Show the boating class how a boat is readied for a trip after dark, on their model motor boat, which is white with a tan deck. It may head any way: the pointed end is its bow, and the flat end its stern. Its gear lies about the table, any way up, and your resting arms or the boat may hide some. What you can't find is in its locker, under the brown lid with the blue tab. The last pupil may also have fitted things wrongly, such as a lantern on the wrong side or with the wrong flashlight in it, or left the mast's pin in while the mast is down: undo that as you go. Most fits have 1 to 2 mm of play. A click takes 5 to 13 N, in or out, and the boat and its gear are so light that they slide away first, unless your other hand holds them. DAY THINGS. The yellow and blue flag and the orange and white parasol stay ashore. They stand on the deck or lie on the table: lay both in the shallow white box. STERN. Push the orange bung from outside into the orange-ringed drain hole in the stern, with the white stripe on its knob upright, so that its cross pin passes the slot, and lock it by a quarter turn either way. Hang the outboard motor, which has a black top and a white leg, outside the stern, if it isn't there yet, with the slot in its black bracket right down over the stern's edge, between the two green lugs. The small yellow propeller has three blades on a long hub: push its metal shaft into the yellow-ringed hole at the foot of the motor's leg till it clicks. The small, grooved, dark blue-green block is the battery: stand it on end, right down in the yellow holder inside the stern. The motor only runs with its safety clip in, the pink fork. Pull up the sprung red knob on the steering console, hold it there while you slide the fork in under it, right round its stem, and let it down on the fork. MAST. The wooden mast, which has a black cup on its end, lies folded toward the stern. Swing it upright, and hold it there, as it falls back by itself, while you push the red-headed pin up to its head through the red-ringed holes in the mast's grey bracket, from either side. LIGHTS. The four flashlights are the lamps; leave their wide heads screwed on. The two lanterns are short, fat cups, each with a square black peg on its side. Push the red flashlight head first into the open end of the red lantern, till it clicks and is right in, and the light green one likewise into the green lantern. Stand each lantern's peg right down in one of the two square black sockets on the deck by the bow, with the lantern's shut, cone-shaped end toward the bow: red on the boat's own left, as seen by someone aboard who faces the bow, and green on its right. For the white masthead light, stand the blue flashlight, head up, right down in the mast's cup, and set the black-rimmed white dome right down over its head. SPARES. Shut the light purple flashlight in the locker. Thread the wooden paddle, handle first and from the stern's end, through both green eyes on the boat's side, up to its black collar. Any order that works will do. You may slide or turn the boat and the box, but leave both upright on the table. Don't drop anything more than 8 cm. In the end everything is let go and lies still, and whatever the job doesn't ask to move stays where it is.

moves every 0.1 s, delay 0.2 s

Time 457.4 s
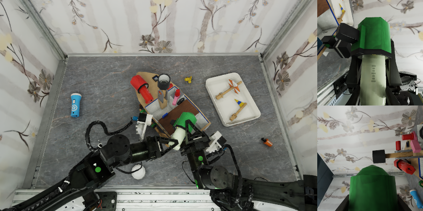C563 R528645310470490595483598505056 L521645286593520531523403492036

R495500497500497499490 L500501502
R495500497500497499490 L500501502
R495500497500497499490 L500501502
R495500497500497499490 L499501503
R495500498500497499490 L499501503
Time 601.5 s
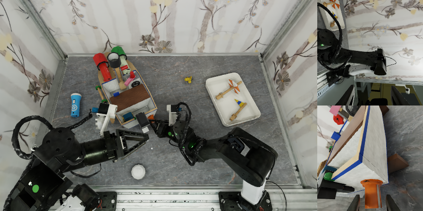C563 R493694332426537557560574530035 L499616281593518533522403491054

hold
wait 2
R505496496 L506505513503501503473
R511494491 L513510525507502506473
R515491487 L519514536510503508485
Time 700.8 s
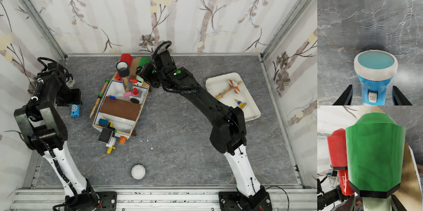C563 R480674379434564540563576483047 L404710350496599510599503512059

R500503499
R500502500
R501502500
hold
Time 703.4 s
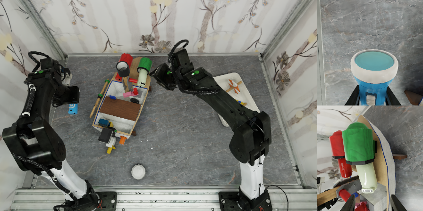C563 R496665372437566540564574479047 L413688345497596526600501509037

R500490498502498501500 L525451507523504497490
R500490499502498501500 L523453507522504497490
R500490500502498501500 L525449508524504497490
R500490500 L526446511526504497490
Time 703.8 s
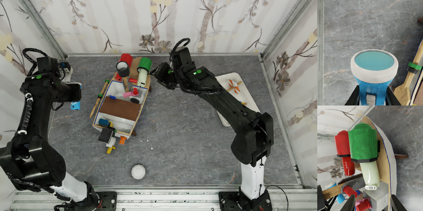C563 R496664371436566540565574481047 L420677345499591542600498505037

R501490501 L524452511523504498490
R500489501 L526450512525504497490
R500490501 L527448513526504497490
R499490501 L523453511524504497490
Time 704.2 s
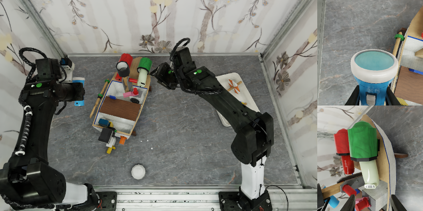C563 R496664371436566539565574482047 L427667346503583556600496501037

R500494501 L525449513526504498490
R500497501 L527446515528504498490
L524452514525504498490
R500502500 L525448516527503498490
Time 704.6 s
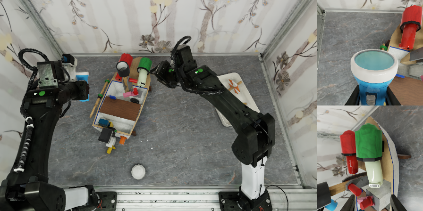C563 R496661371435565540564575483047 L435660347506572569600495496037

R500502500 L525445517530503498490
R500502500 L520451515526502498490
R500502500 L523447516529503498490
R500502500 L524442518532502497490
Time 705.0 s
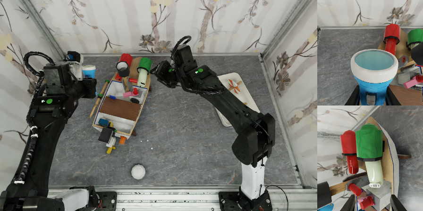C563 R496661371435565540564575483047 L444653350512560579599494490037

R500502500 L519449515528501498490
R500502500 L524445516530502497490
R500502500 L525440518533502497490
R500502500 L518446514529501497490
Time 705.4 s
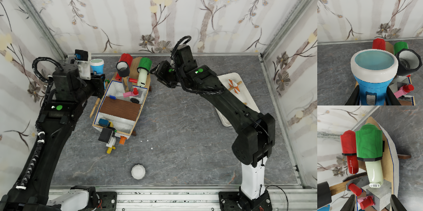C563 R496661371435565540564575483047 L452648354516547587599494485037

R500502500 L522443515531502497490
R500502500 L522441516532501497490
R500502500 L518446514529501497490
R500502500 L519452514527501497490
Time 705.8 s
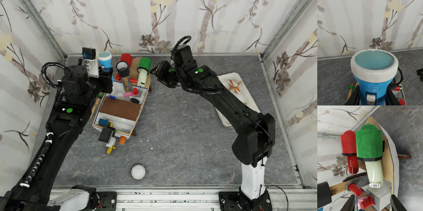C563 R496661371435565540564575483047 L460642358520531593598495480037

R500502500 L515457514526500497490
R500502500 L515461514524500497490
L515462511523501497490
L516466509521503497490
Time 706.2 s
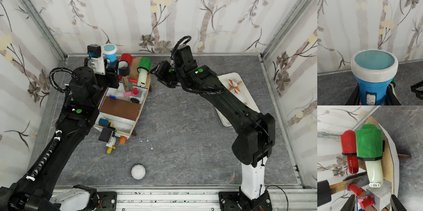C563 R496661371435565540564575483047 L465637363521515597598497479037

R500502500 L514470505519503497490
R500502500 L513473503517504497490
L514475502516504498490
L515478501515505498490
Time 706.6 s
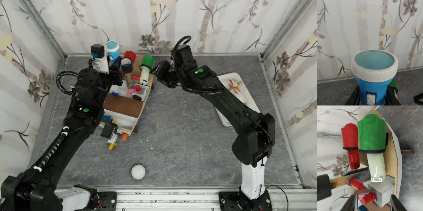C563 R496661371435565540564575483047 L467637366520507598598498480037

L516480501514505498490
L515480500513505498490
L515479499511505498490
L514479498510506498490
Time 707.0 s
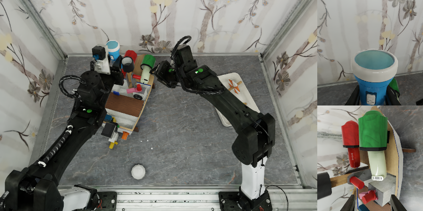C563 R496661371435565540564575483047 L468637368519501598598499481037

L513479497509506499490
L513479497509506499490
L513479497509506499490
L513479496509506498490
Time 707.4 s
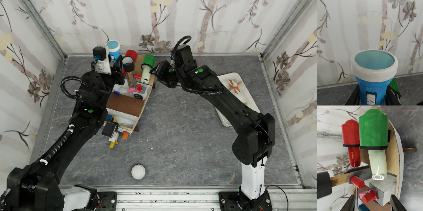C563 R496661371435565540564575483047 L468637369519500598598499481037

L512480496508505498490
L510481496507505498490
L507483497506504498490
L503486498505502498490
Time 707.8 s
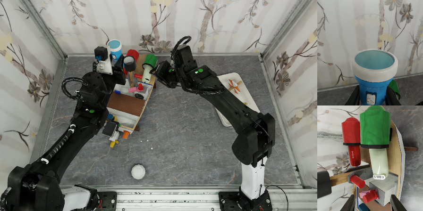C563 R496661371435565540564575483047 L470636368521497598598500479037

L496492500
L486499503499494500490
L485503503498494500490
L487503503497494500490
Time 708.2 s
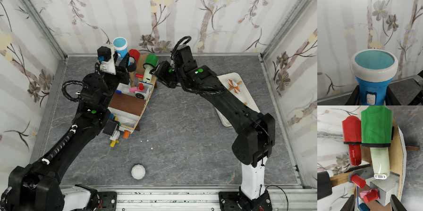C563 R496661371435565540564575483047 L476631367529490595596500470037

L488503503497495500490
L491503502498496501490
L495500501
L497498500
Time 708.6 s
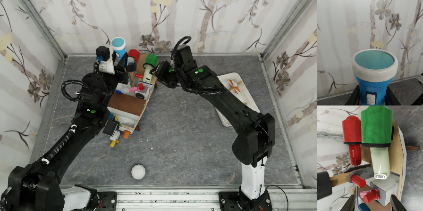C563 R496661371435565540564575483047 L474632367527492596596500473037

L499497499
L500496499
L500496499
L500496499
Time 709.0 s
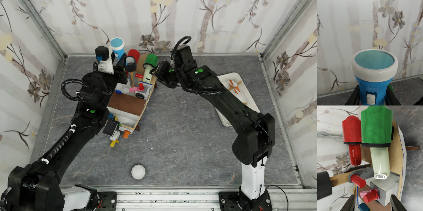C563 R496661371435565540564575483047 L473632368525493597597500475037

L500498499
hold
hold
hold
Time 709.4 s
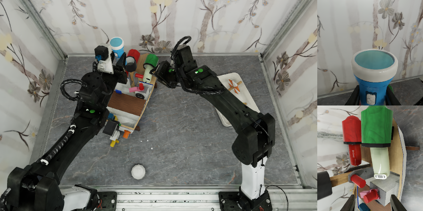C563 R496661371435565540564575483047 L473632368525492597597500475037

L505502504
L509502508
L512503510
L513506512
L513511512
L513511511
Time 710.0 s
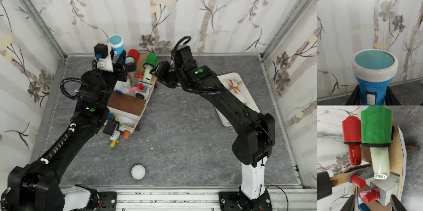C563 R496661371435565540564575483047 L473630369524491597597500476037

L512509510
L512507510
L511507509
L509507507
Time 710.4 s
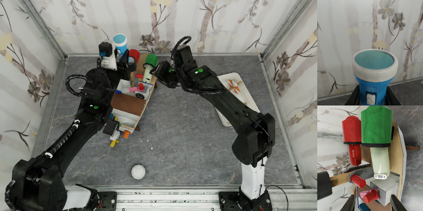C563 R496661371435565540564575483047 L475631371524492597597500476037

L507508505
L507507504
L507507504
L507507504
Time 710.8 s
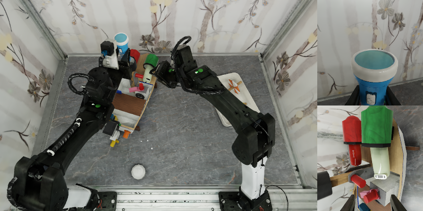C563 R496661371435565540564575483047 L476631372524491597597500476037

L506507504
L503504502
hold
L500498500
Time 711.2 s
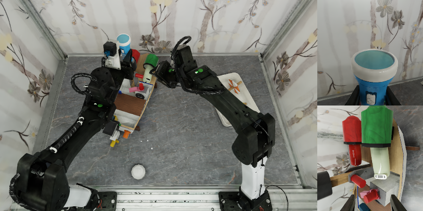C563 R496661371435565540564575483047 L478633373525492597597500475037

hold
hold
hold
hold
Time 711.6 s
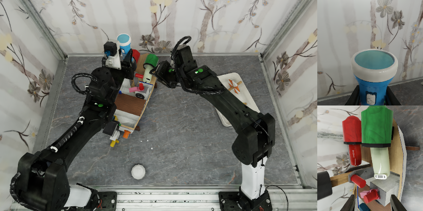C563 R496661371435565540564575483047 L478633373524492597597500475037

hold
L501503500498500500490
L501506500
L501507501
L501509501497500501490
L501511501497500501490
L501513501496500501490
L501515502496500501490
L500517502496500501490
L500521502496500501490
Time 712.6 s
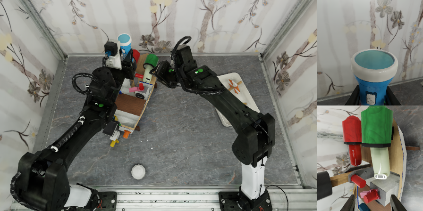C563 R496661371435565540564575483047 L478633373525492597597500475037

L500524501496500501490
L499522500497500501490
L499524499497500501490
L499523499
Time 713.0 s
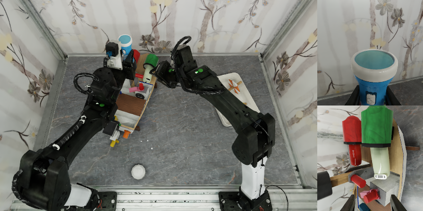C563 R496661371435565540564575483047 L478635374525493597597500475037

L499522499
L499523500
L499524500
L499523500
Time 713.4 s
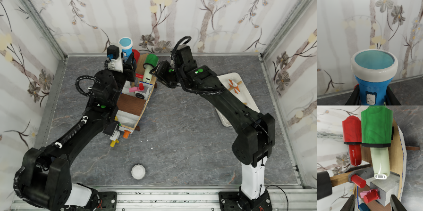C563 R496661371435565540564575483047 L478638374525493597597500475037

L499521499
L499518499
L498515499
L498514499
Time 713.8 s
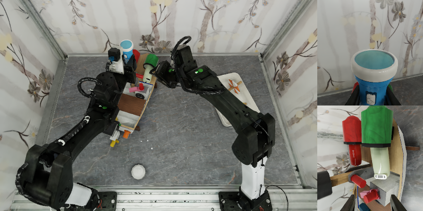C563 R496661371435565540564575483047 L479641374525493597597500475037

L498514498
L498515499497500500490
L498515499497500501490
L499513499497500501490
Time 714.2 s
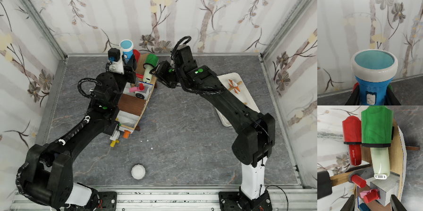C563 R496661371435565540564575483047 L479641374525493597597500475037

L500508499
L500504499
L500504500
L500504500
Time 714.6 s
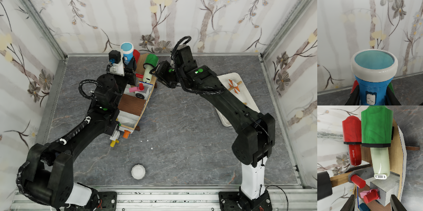C563 R496661371435565540564575483047 L478644374525494597597500475037

L500504500
L500504500
L500504500
L500504500
L500504500
L500504500
L500504500
L500502500
L500500500500500500490
L500500500500500500515
L500500500500500500515
L500500500500500500514
hold
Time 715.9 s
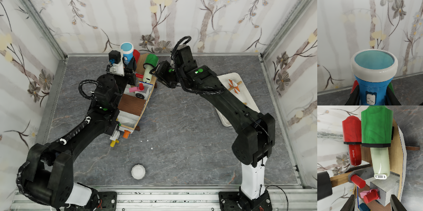C563 R496661371435565540564575483047 L478644373525494597597500475043

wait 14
L497499487
L493500473
L494495461500501500500
L496482456502503500500
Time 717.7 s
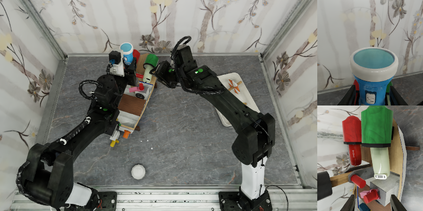C563 R496661371435565540564575483047 L478646372525496597597500475050

L507466456501507501530
L514463455499510503530
L522467452495514506516
L527469450493518508500
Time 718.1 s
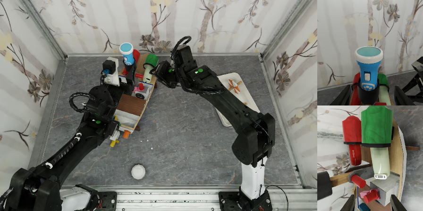C563 R496661371435565540564575483047 L477639359527494596596501472072

L526475452492519509500
L523484454491519510500
L520494459491517510500
L519501458490518510500
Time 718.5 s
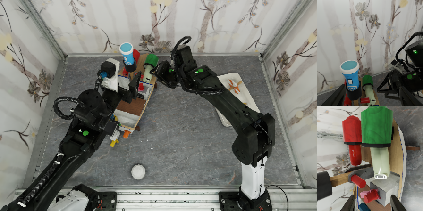C563 R496661371435565540564575483047 L483625344542496591591505458079

L518502454491520510500
L515501458493518508500
L514502455494520508500
L513507452493521508500
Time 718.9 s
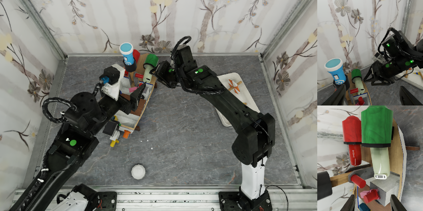C563 R496661371435565540564575483047 L488624332555507583583508444079

L511508459494518507500
L508513457494519506500
L506518456494520507500
L504517462495518506500
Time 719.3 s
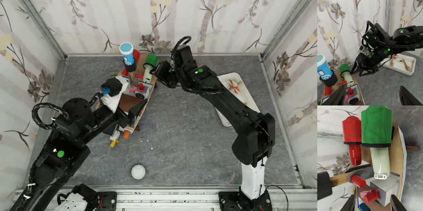C563 R496661371435565540564575483047 L490625320567515572572510431079

L502526462495518506500
L500535464494518507500
L500540465493518507500
L499540465494518506500
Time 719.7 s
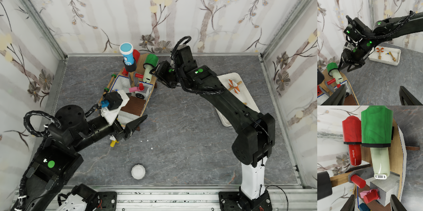C563 R496661371435565540564575483047 L490629308577521560559512420079

L498540465495519505500
L496542465495518505500
L496542466495518505500
L496542467495518504500
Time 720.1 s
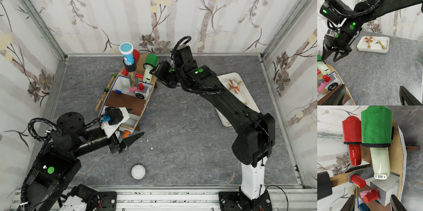C563 R496661371435565540564575483047 L488641300583529548547511412079

L495543468495518504500
L494544469495517503500
L493543469496517502500
L493542469497517502500
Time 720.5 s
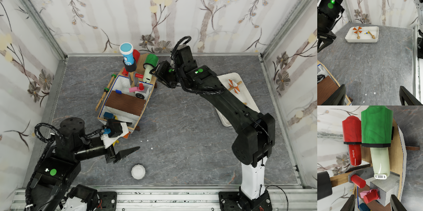C563 R496661371435565540564575483047 L484654293586536536535510407079

L493542470497517501500
L494542471497517501500
L493543472496516500500
L493542472496515500500
